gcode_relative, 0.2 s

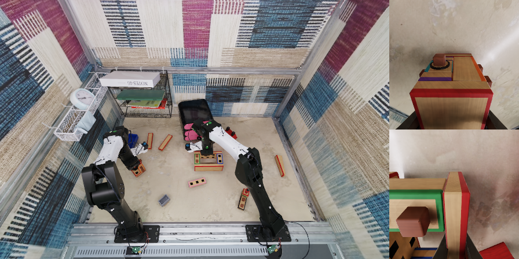R 388 -28 72, 3 -1 -100, 100 0 3, 15. L 311 376 92, -1 -1 -100, -73 -69 1, 63. Camera -105 47 911, 63 -1 -78, -1 -100 1

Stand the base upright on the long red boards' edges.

T1 G91 G1 X-0.7 Y-0.7 Z-6.4 A-0.2 B0.2 C0.2 S0.0
T2 G91 G1 X0.0 Y0.0 Z0.0 A0.0 B0.0 C0.0 S22.7
